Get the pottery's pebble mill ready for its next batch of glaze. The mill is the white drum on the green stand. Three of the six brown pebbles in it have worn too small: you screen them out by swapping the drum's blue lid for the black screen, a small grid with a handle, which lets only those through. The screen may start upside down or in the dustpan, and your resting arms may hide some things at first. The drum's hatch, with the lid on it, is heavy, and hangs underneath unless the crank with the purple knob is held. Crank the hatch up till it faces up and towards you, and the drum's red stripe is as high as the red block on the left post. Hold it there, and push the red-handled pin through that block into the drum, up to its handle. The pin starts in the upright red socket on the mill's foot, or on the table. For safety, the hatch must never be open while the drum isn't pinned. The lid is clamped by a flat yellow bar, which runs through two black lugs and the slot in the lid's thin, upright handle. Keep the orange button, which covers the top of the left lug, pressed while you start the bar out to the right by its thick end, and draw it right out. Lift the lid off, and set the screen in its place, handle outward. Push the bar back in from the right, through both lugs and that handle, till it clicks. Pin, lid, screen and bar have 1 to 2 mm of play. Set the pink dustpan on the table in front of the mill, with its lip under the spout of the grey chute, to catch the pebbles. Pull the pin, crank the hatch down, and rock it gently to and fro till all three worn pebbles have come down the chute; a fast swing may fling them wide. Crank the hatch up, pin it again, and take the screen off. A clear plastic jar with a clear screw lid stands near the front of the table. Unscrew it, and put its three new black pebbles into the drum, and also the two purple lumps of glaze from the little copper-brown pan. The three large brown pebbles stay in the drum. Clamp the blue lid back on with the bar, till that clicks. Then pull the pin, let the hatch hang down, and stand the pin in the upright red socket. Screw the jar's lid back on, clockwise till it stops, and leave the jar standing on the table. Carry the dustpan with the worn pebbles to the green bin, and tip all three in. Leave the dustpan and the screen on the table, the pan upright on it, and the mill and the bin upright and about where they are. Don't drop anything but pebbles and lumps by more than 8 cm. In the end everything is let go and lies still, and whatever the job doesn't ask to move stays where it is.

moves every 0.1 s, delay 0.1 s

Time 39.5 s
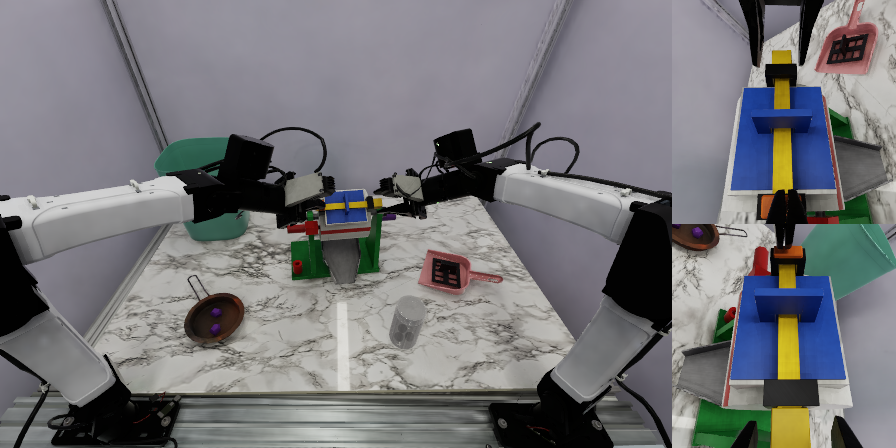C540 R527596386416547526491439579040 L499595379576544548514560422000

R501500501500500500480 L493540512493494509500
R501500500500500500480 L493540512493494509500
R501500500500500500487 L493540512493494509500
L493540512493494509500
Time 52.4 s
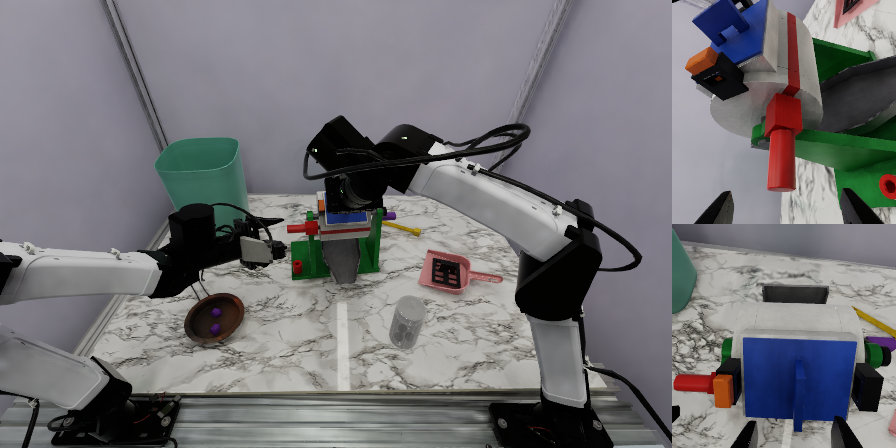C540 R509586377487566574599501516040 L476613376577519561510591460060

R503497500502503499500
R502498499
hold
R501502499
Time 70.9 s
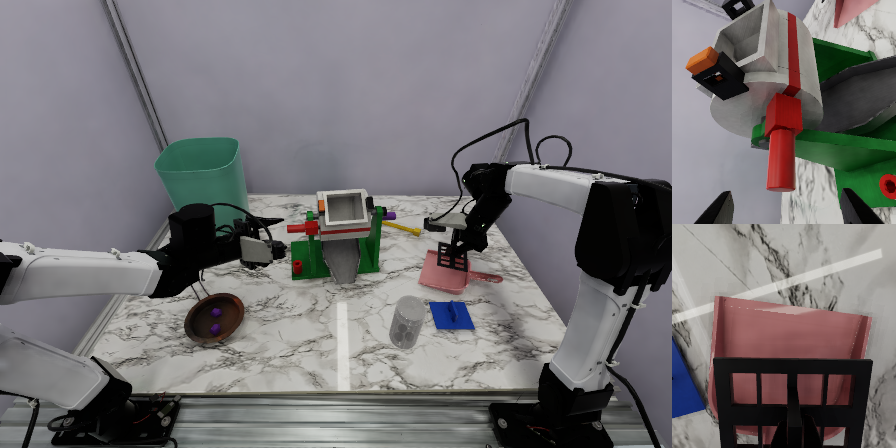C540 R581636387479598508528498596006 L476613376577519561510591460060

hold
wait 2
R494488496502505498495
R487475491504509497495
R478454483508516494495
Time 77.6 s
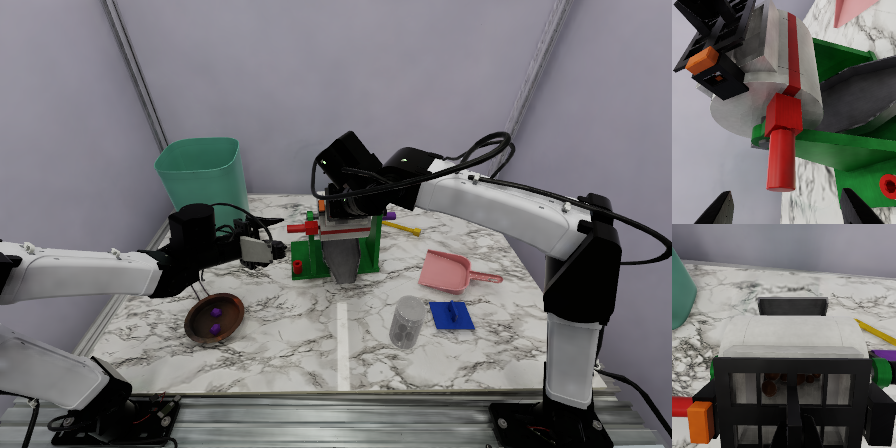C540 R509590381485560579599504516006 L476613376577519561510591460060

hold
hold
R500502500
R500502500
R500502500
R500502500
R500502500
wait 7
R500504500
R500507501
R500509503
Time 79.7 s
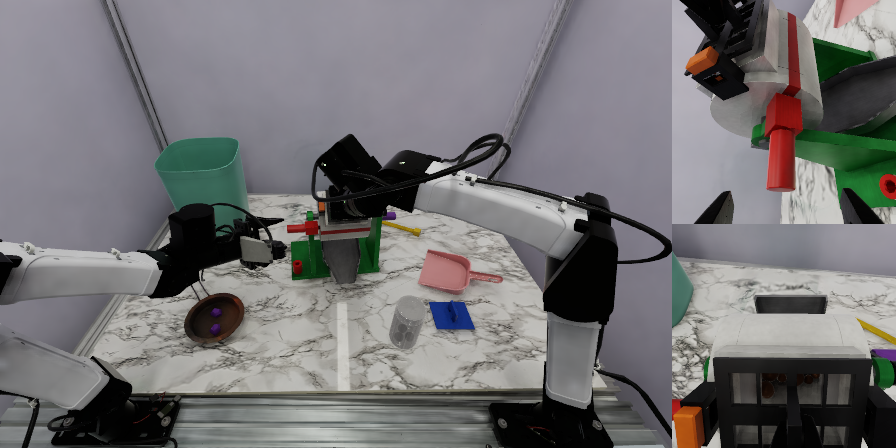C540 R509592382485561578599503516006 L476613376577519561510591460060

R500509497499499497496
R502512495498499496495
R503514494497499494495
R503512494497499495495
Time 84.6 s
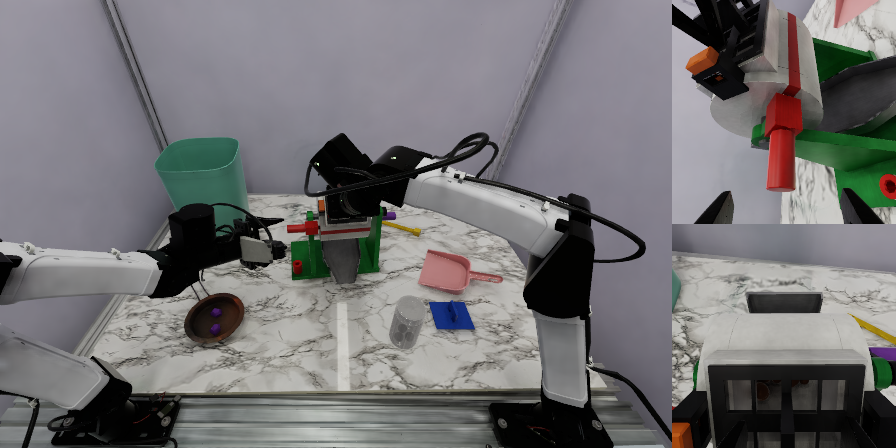C540 R509593384490563577599500513052 L476613376577519561510591460060

R500495494
R501492488499499499500
R503484480
R506478473498499499500
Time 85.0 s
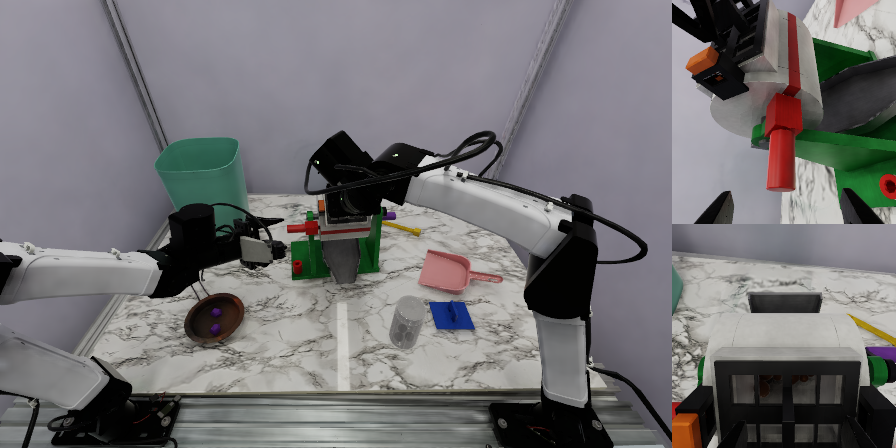C540 R509592382490563577599499514052 L476613376577519561510591460060

R531479478494496496500
R555483485490492492500
R576490492486488489500
R585497496483485487500
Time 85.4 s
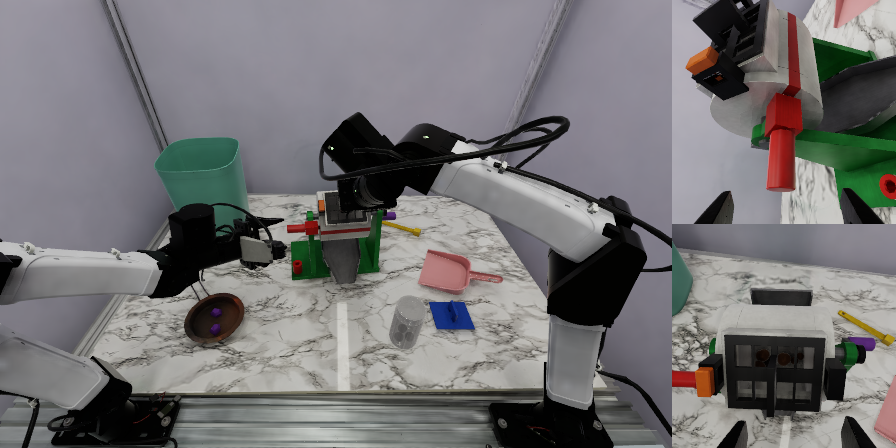C540 R518581375487565575599499517052 L476613376577519561510591460060

R581506496482480486500
R572514493480476486500
R564529499480471488500
R560538506480469491500
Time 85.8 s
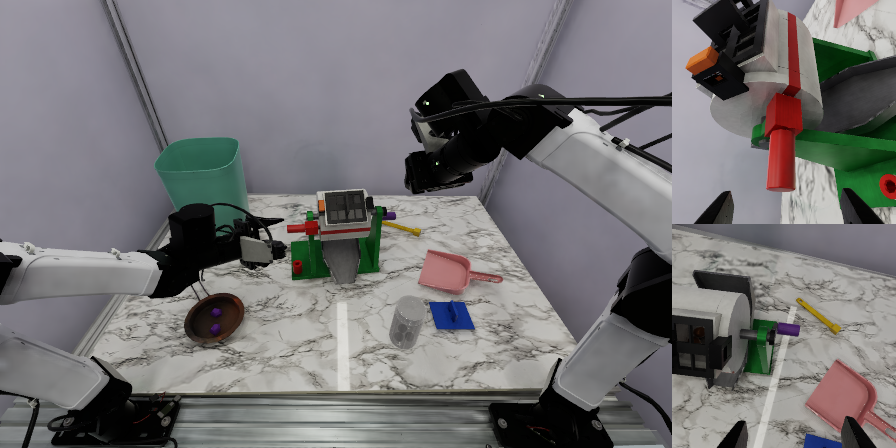C540 R548574377486573567596494526052 L476613376577519561510591460060

R541558519483467495500
R521569531486466499500
R503577540490465504500
R494575549494465508500
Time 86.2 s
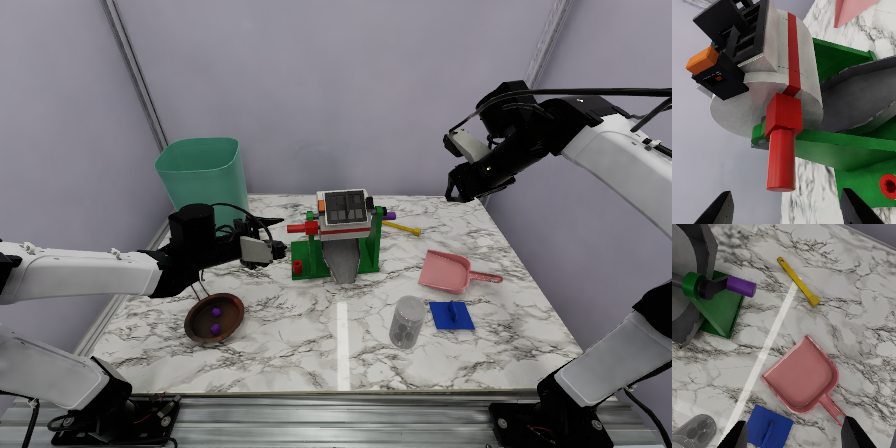C540 R569587382482584552590493543052 L476613376577519561510591460060

R493576556498467510500
R496577559500470511500
R498576557504471512500
R500574556508472514500
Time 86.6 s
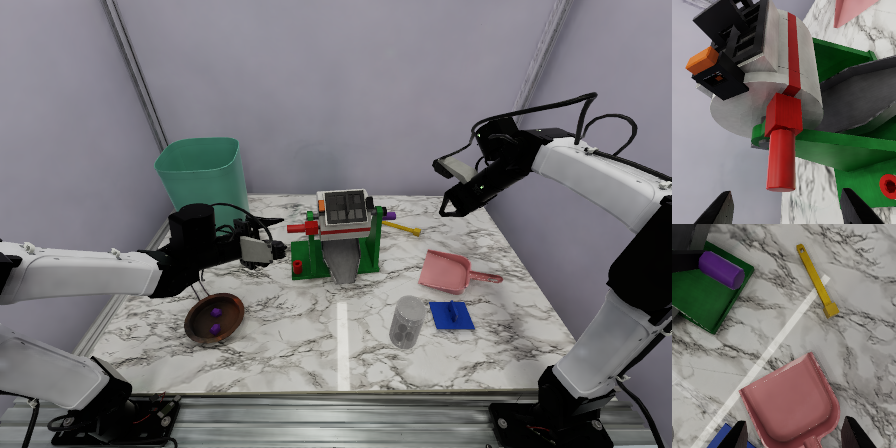C540 R572607397468585541578499563052 L476613376577519561510591460060

R502573555511474515500
R503573554513475517500
R502569550513476517500
R501565545513477516500
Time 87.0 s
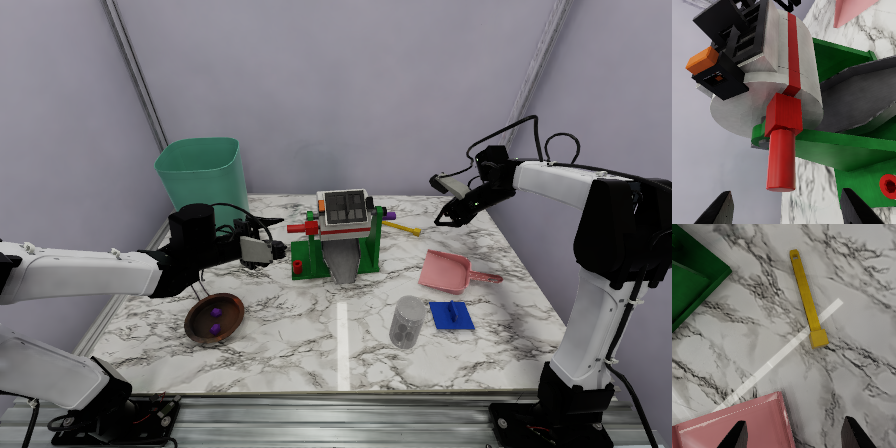C540 R577628413453579539566501576052 L476613376577519561510591460060

R499552535511480515500
R496536530512482514500
R494516520510486512500
R493507511508490510500
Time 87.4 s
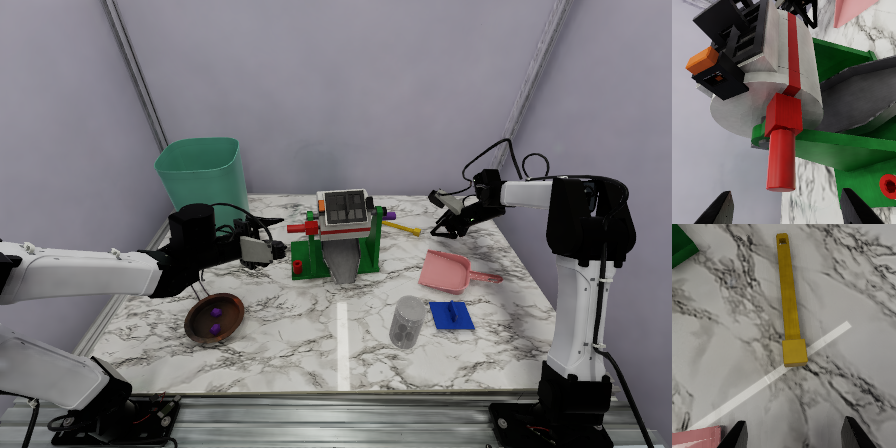C540 R580644423442573537555501584052 L476613376577519561510591460060

R493505503504492508500
R493507500502494508500
R494509499501495507500
R494509499500495507500
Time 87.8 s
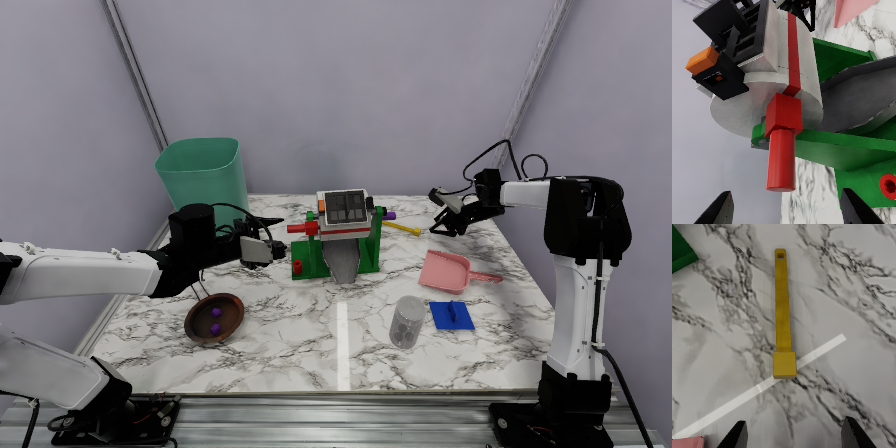C540 R579643425440570539552497586052 L476613376577519561510591460060

R495510498499496507500
R497510497498497506500
R498504498499498504500
R497498499
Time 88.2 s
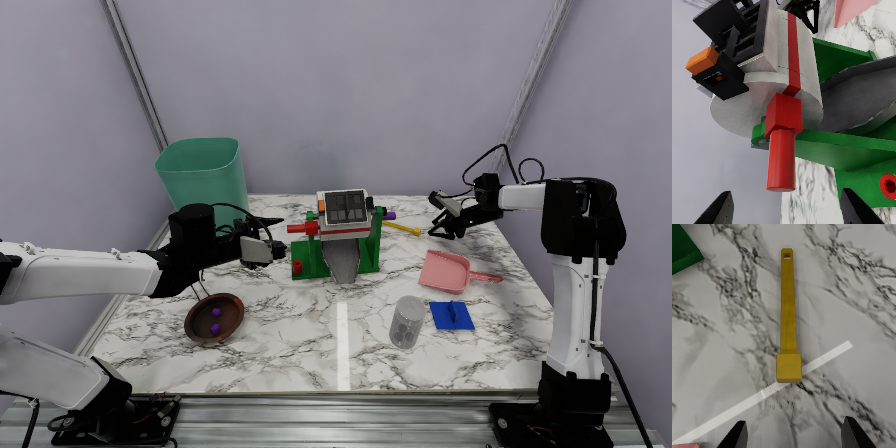C540 R578646425435567536549500587052 L476613376577519561510591460060

R497496499
R498498499
hold
hold
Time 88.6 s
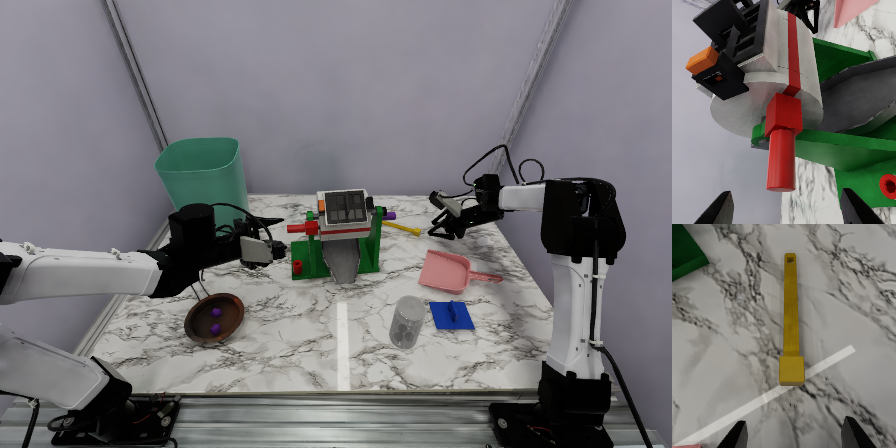C540 R578646425434566536548501588052 L476613376577519561510591460060

hold
R496504503501501499500
R493509506502501499500
R490514509
R487519508501502499500
R485524506
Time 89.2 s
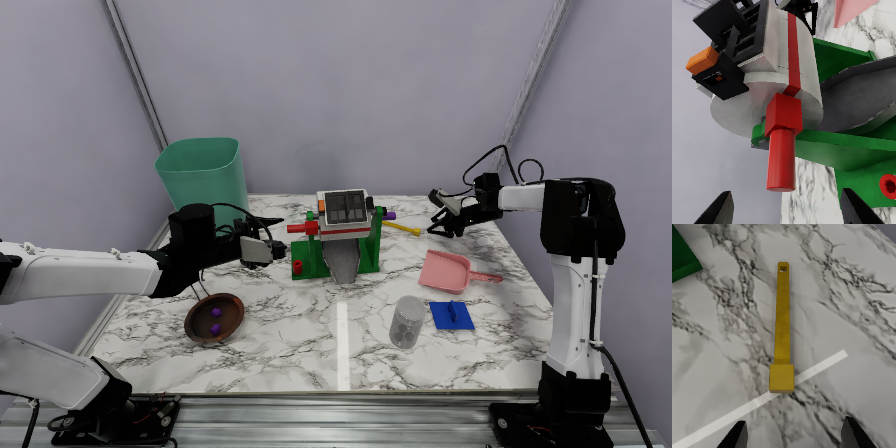C540 R577645427433564539548496588052 L476613376577519561510591460060

R486525505497503499500
R489524504497503499500
R491524503496503498500
R492523504496503498500
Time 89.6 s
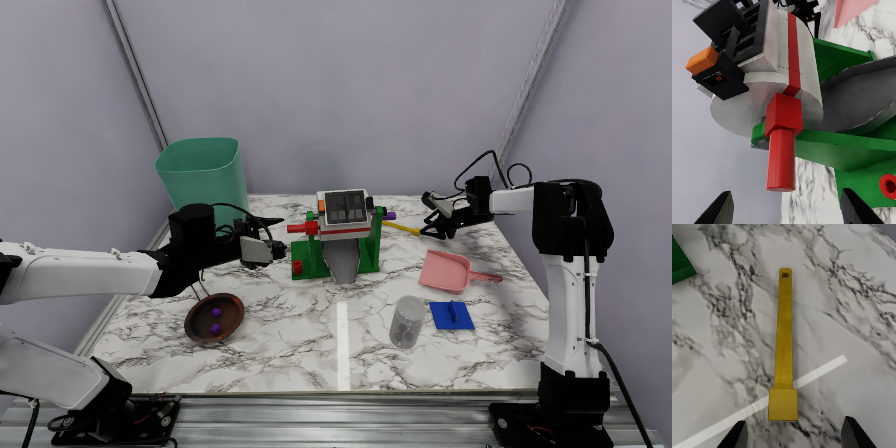C540 R573649429432562539547496588052 L476613376577519561510591460060

R491522504496503498500
R493517504497503498500
R496511504498503498500
R499506505499503498483
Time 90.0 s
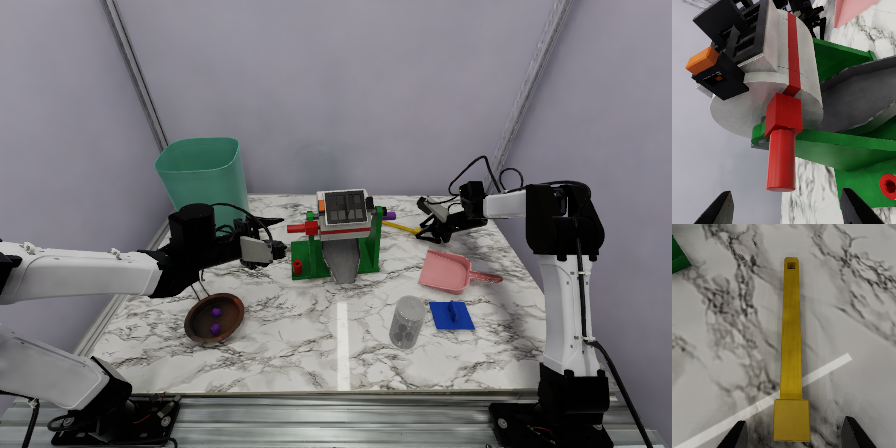C540 R571653429432563538547498588052 L476613376577519561510591460060

R500505504499504498483
R500506504498504498489
R500506503498503498500
R499506502498502498500
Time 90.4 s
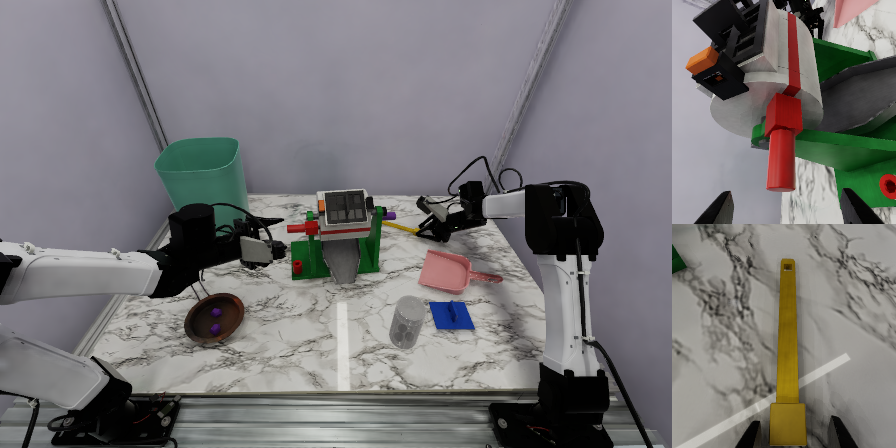C540 R571653430433563539548497588036 L476613376577519561510591460060

R499505501
R499503501499501499482
R500501500499501500482
R501500500500500500488
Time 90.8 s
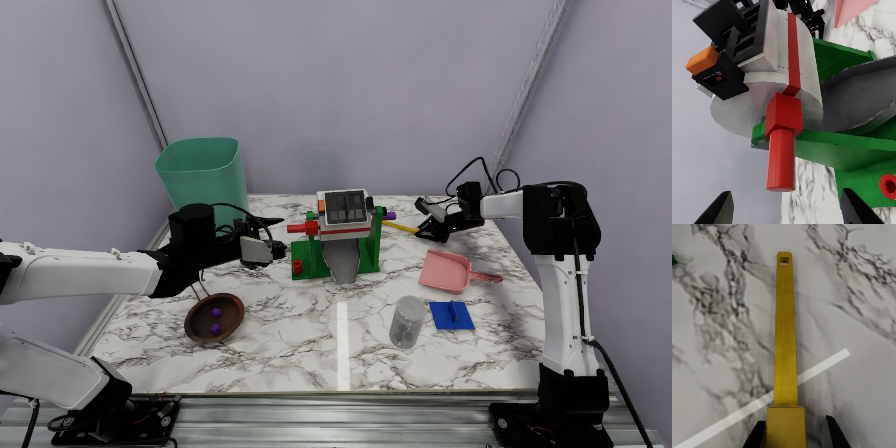C540 R570655430435565539549498587025 L476613376577519561510591460060

hold
hold
hold
R500500500500500500480
R500500500500500500480
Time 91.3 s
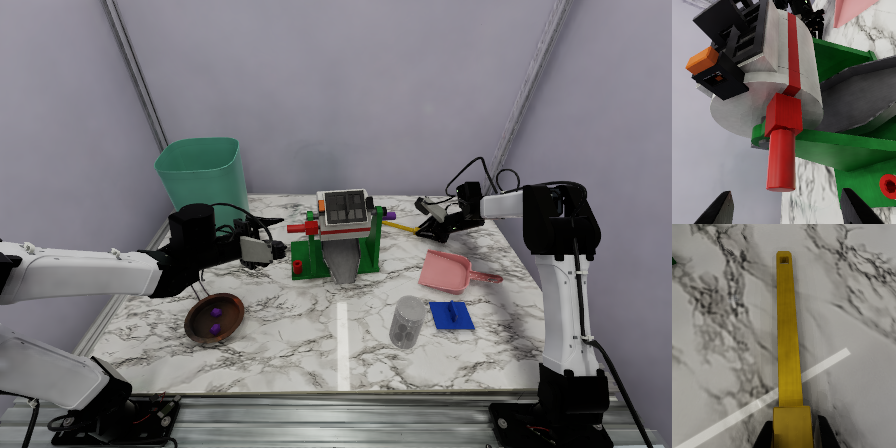C540 R570655430435565539550498587021 L476613376577519561510591460060

R500500500500500500481
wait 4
R500493500
R500487500
R500476500
R500465499
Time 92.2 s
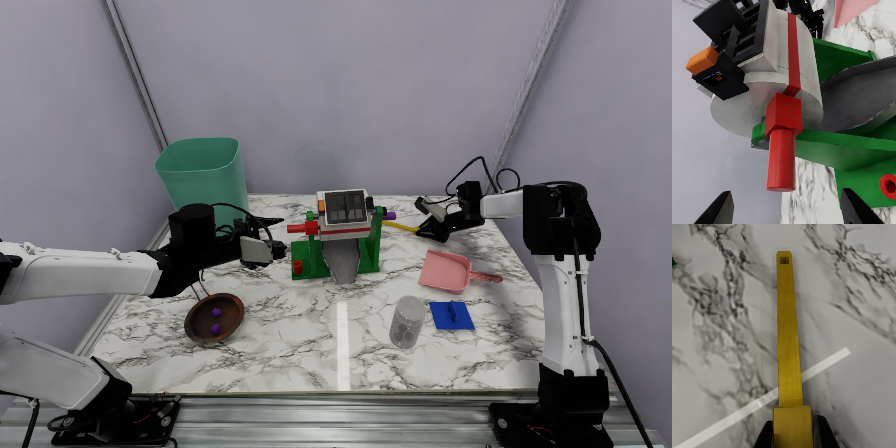C540 R570654431435565539550498587020 L476613376577519561510591460060

R500461499
R500457498
R500461498
R500464498504500500490
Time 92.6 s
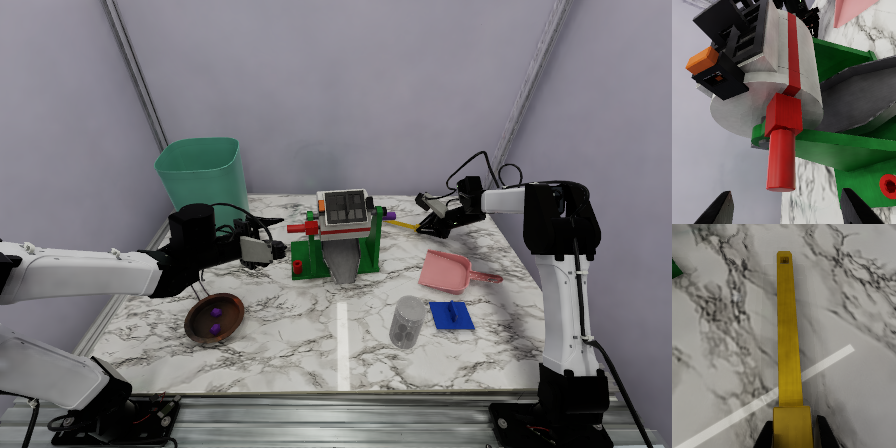C540 R570651431435567537550501587020 L476613376577519561510591460060

R500468499504500500490
R500472500504500500490
R499473500504499501490
R499473501505499501490
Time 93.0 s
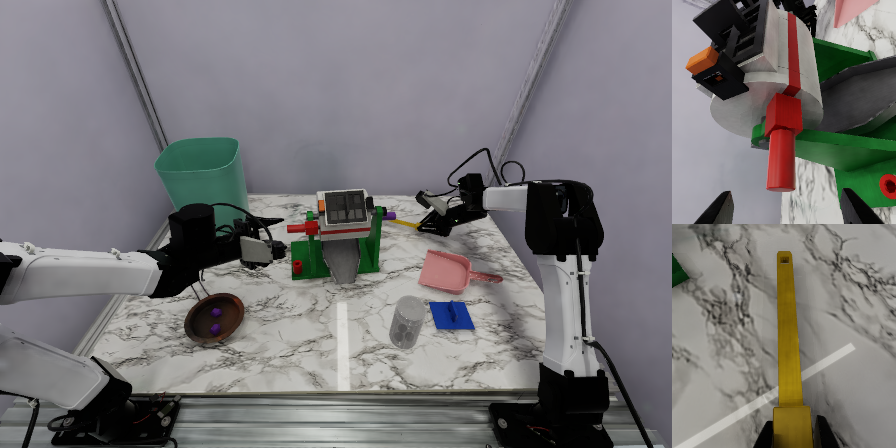C540 R571649430435567536550501587020 L476613376577519561510591460060

R499474502505499501490
R499479502504500501490
R499489501
hold
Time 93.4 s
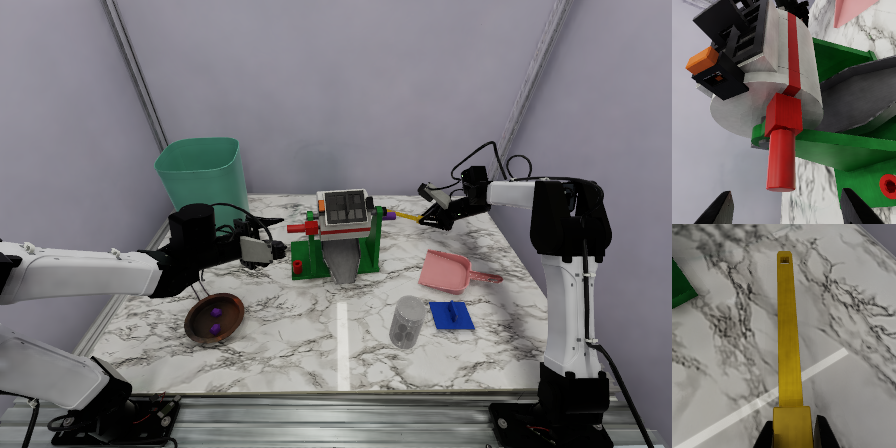C540 R571642431435565539550497587020 L476613376577519561510591460060

R499506498
R499507498
R499507498
R499507498
R499507498
R499507498
R499506498
R499506498
R499506498
R499506499
R499506499
R500506499
R500506499
R500506499
R500505499
R500504500
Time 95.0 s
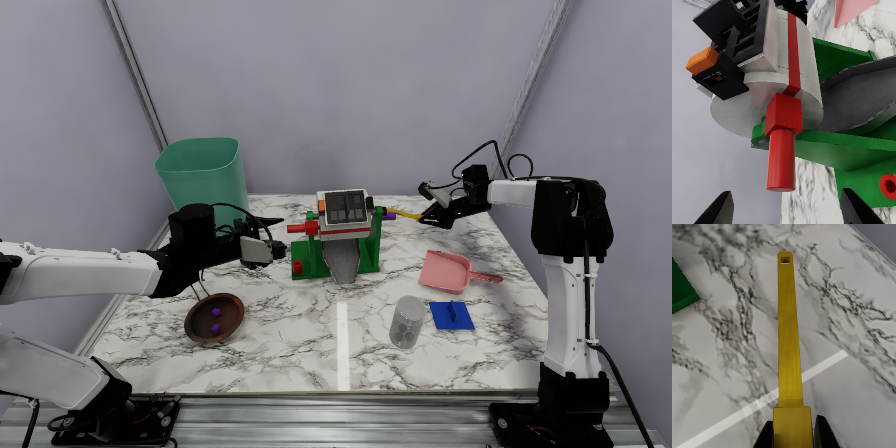C540 R570642431435565539550498587020 L476613376577519561510591460060

hold
hold
hold
hold
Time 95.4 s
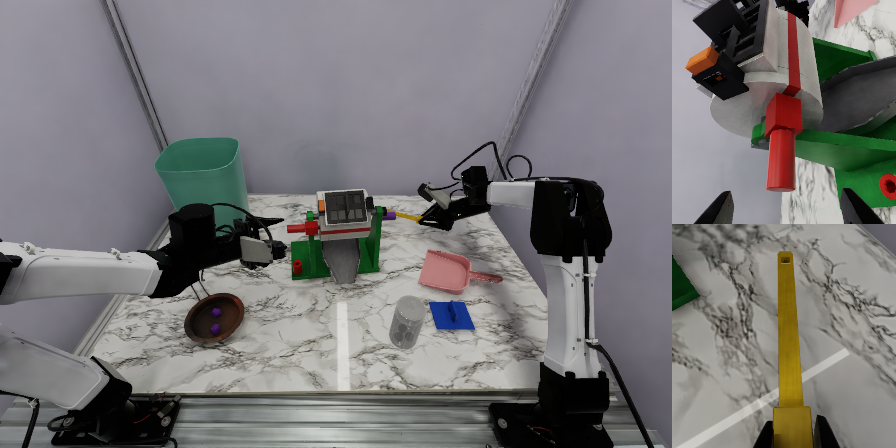C540 R570643430435565539550498587020 L476613376577519561510591460060

R501484494505495499490
R501469487509491499490
R502446478516486498490
R504422470522481497490
R504399468528478497490
R505391467531476498490
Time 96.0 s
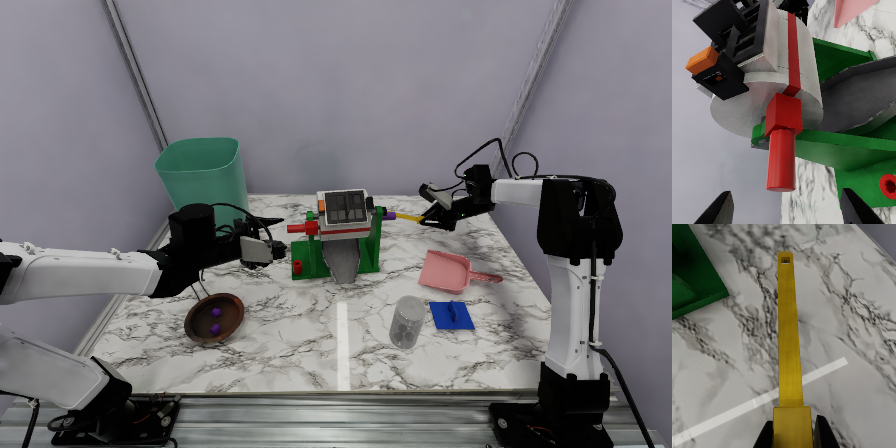C540 R569635425431563536539490592020 L476613376577519561510591460060

R507399462529476497490
R507407459528475497490
R507423446528475497490
R507436432528474497490
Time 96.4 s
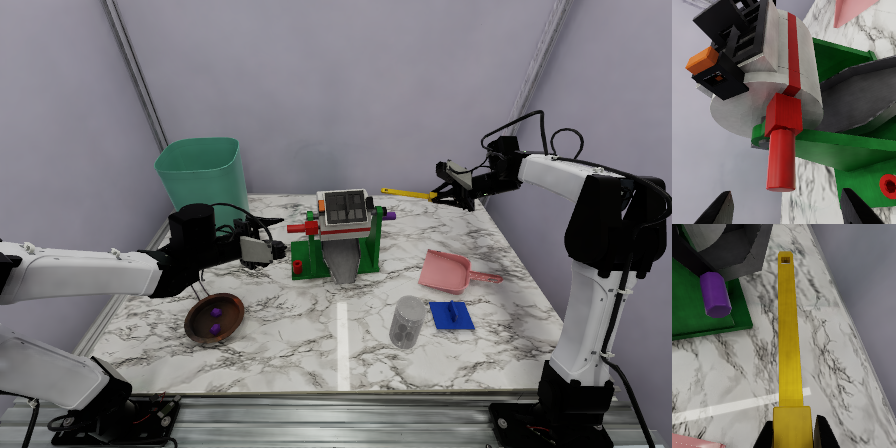C540 R570609416424554536519465592020 L476613376577519561509591460060

R505455426526476497490
R503472426523479497490
R493485445516484498490
R485491462511489499490
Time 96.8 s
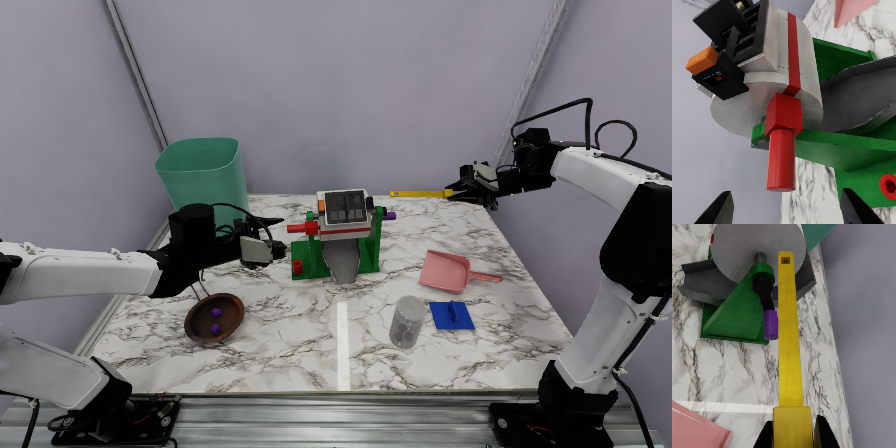C540 R572598397418548531499445583020 L476613376577519561509591460060

R481490479507493500490
R479491486505496500490
R484488491505497500490
R493487493504500500490
